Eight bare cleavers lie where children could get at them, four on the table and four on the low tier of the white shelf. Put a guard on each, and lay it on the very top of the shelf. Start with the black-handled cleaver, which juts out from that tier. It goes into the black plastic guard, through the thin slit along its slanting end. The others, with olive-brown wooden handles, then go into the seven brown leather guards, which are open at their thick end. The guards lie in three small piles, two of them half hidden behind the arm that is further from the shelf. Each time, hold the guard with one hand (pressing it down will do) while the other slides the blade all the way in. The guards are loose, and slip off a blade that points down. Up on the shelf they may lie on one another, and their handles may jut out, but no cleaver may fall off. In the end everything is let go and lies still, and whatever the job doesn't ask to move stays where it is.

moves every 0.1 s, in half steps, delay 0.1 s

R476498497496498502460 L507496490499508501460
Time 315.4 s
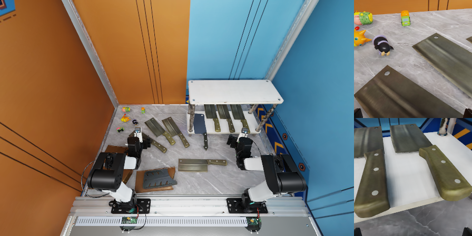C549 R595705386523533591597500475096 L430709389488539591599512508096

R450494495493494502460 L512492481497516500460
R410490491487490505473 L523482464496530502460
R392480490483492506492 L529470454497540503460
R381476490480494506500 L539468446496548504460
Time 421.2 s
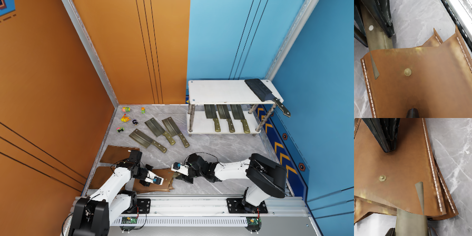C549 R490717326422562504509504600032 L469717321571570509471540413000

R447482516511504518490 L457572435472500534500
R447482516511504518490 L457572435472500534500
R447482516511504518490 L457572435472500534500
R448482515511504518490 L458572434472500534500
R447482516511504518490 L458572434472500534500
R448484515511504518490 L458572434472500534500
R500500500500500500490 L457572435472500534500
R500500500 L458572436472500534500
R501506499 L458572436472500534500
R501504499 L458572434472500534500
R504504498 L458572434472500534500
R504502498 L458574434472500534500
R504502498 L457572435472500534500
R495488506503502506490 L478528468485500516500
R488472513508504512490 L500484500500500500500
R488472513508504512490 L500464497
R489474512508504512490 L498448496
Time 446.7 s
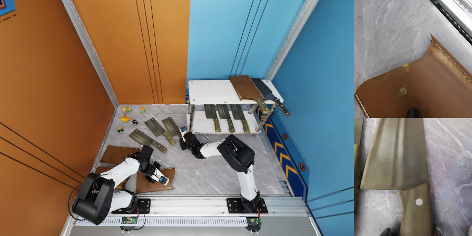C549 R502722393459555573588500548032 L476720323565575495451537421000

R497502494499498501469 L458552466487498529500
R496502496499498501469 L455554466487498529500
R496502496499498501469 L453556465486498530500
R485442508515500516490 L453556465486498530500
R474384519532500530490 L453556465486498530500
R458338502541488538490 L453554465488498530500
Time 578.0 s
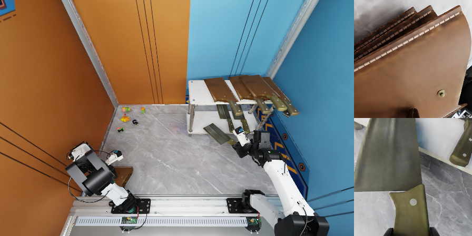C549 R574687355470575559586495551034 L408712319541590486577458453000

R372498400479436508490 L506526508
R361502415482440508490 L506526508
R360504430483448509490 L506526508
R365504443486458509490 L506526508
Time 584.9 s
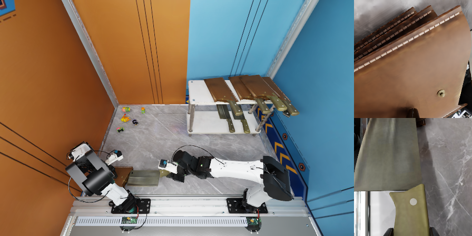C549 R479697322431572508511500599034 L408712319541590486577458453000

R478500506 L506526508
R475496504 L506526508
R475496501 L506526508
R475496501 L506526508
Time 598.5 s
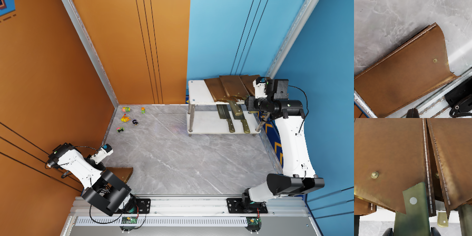C549 R585631389494561579600503506058 L400687322517595525580501441000

R515488481500504497500
R514470470500506497500
R515452457500506497500
R517428426
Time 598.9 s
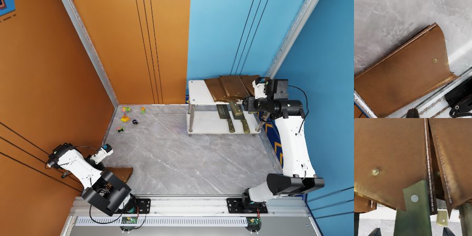C549 R585629388494561579600502506059 L400687322517595525580501441000

R519420397
R516462386499502499500
R517506388497500500500
R513548398496498502500
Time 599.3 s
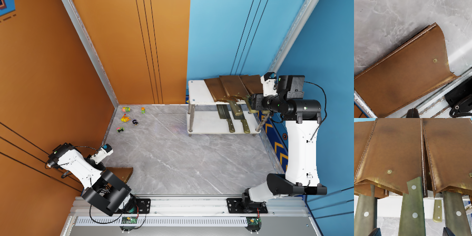C549 R586621376493559581600501507059 L400687322517595525580501441000

R508550415504496501500
R506548440511496502500
R508548456517496502500
R512552473521496501500
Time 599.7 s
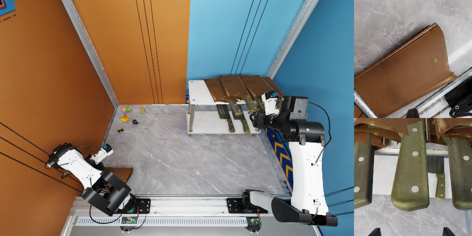C549 R587634363490561578599504509059 L400687322517595525580501441000

R514558483524496501500
R514564494524498501500
R516568501527498500500
R516576515525500499500
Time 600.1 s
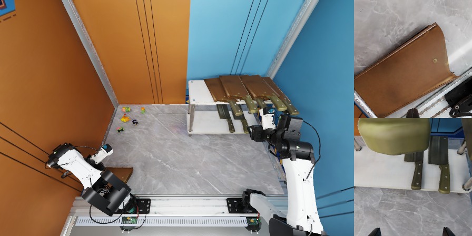C549 R588651360488558581599506511059 L400687322517595525580501441000

R518582525527502498500
R516584542525504496500
R518582555525506496500
R514572576523508496500
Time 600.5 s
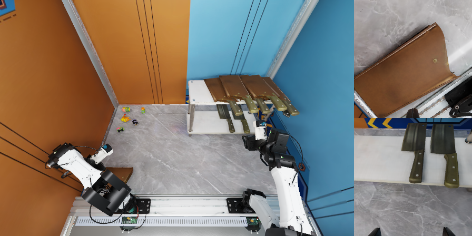C549 R589674363487555582599506512059 L400687322517595525580501441000

R515560593521512495500
R511544614517516494500
R513532624514520494500
R512512634513522495500
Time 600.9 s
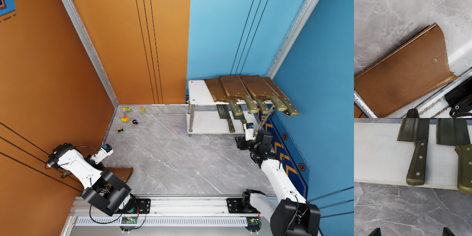C549 R587692377487558580599505513059 L400687322517595525580501441000

R514492641513524495500
R515468645513524495500
R514462641511524497500
R515464610508522497500
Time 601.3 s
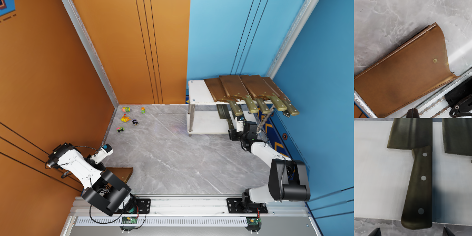C549 R585698398491560579600504508059 L400687322517595525580501441000

R514474582504520498500
R519476545501516499500
R521478522503514500500
R521480506501514499500
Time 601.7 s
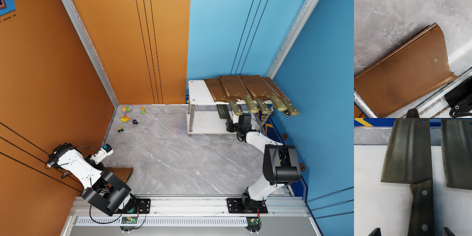C549 R584697408494559580600503505059 L400687322517595525580501441000

R520482502501512499500
R520482502501512499500
R517482502501510499500
R517482502500510500500
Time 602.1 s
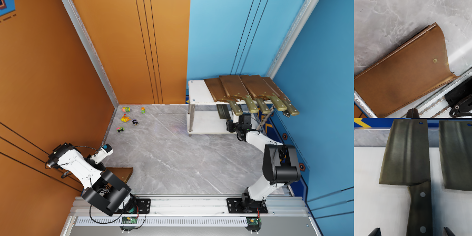C549 R585697408495559580600503504059 L400687322517595525580501441000

R517482502500510500500
R517482502500510500500
R516482504503510500500
R517480505503510500500
R516480504503510500500
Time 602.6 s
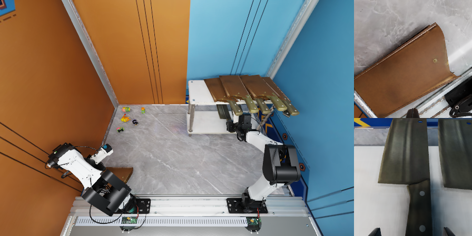C549 R585697407495560580600503504059 L400687322517595525580501441000

R514480505503508500500
R513480504503508500500
R513480504503508500500
R513482504503508500500
R513482504503506500500
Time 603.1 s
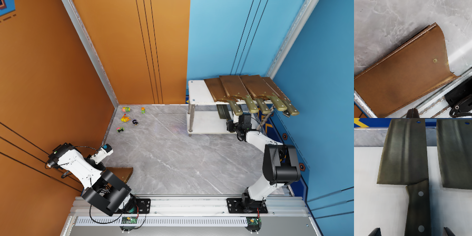C549 R585697407496560580600503503059 L400687322517595525580501441000

R513482504501506499500
R513482504501506499500
R513482504503506500500
R513482504504506498500
R511484502503506500500
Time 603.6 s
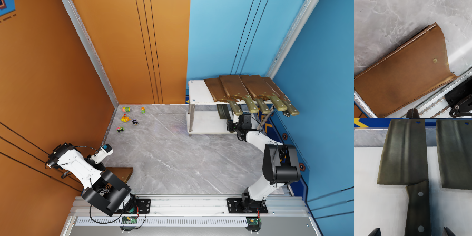C549 R585697408496560580600503503059 L400687322517595525580501441000

R511484502503506500500
R513484504503506500500
R511484502503506500500
R515502514503506497500 L502518504498500496500
R518518525503506497500 L505536510497498489500
R518534530503506497500 L515570511491496478500
R518536530506506497500 L524598512486496468500
R515520528508506497500 L533614509483496465500
R515510522510506498500 L534616507485496467500
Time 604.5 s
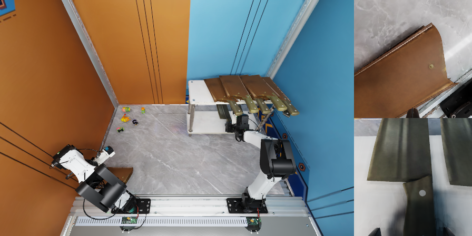C549 R585706411496562579600503503059 L403700322532593517580483442000

R516502515508506497500 L530598503488496475500
R514500508506506497500 L524580501491496483500
R514498502503506497500 L514554502497498492500
R514500499503506497500 L511538502
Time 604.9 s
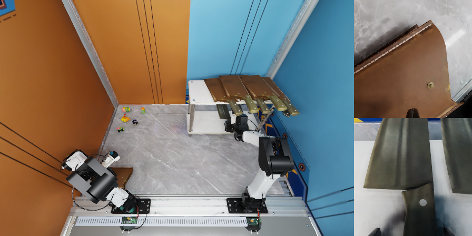C549 R585706413496559580600503503059 L407713321543590511578470445000

R515500498501506499500 L511528502
R515502498 L515522498498498496500
R514504497 L515524495496500496500
R513502498 L512526492493502496500
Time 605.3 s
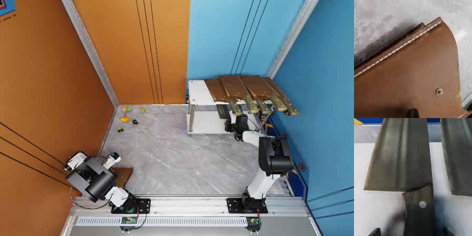C549 R585705413496559581600503503059 L407716321542590512578471445000

R514504497 L510530490491502497500
R514504497 L509534487492504500500
R514504497 L509532487492504500500
R514504497 L509530487492504500500
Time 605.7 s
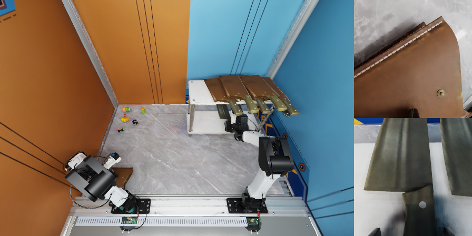C549 R585705413496559581600503503059 L407717321542590512578470445000

R514504497 L509530487492504500500
R513504498 L509530487492504500500
R511504497 L508530488492504500500
R507502498 L509530487492504500500
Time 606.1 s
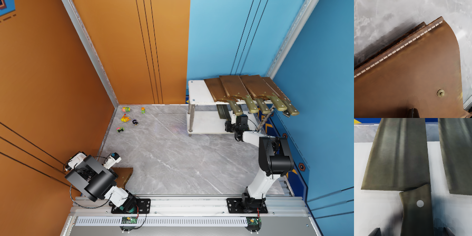C549 R586706413497559581600503501059 L407717321542590512578470445000

R506502500 L509530487492504500500
R506500500 L508530488492504500500
R504500498 L509530487492504500500
R504500498 L508530488492504500500
R506500500 L509530487492504500500
R504500498 L508530488492504500500
R504500498 L509530487492504500500
R506500500 L509530487492504500500
R506500500 L508530488492504500500
R506500500 L509530487492504500500
L509530487492504500500
L509530487492504500500
L508530488492504500500
L509530487492504500500
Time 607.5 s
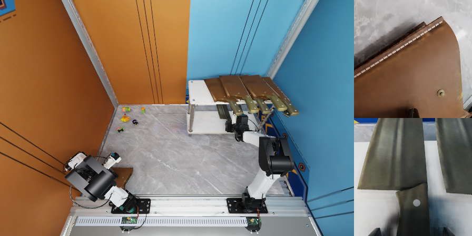C549 R587706413498559581600502501059 L407717321542590512578470445000

L509530487492504500500
L508530488492504500500
R500500500500500500460 L509530487492504500500
R499500499500500500460 L508530488492504500500
R499500499500500500460 L508530488492504500500
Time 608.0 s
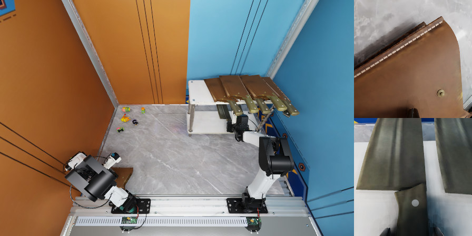C549 R588706413499559581600502500032 L407717321542590512578470445000

R497500500500498500469 L508530488492504500500
R496500499500498500469 L509530487492504500500
R497500500500498500469 L509530487492504500500
R496500499 L508530488492504500500
R496500499 L509530487492504500500
L509530487492504500500
R496500499 L509530487492504500500
R496484496506498500490 L508530488492504500500
R495468490510498501490 L508530488492504500500
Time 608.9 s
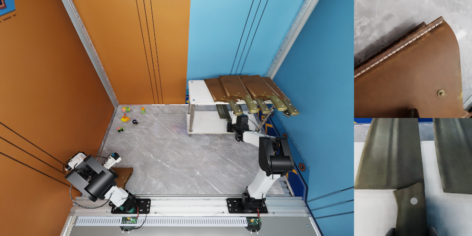C549 R588706413499558581600502500032 L407717321542590512578470445000

R495448485517498502490 L509530487492504500500
R495426482523498502490 L509530487492504500500
R495414487526500502490 L509530487492504500500
R497404500530500503490 L508530488492504500500
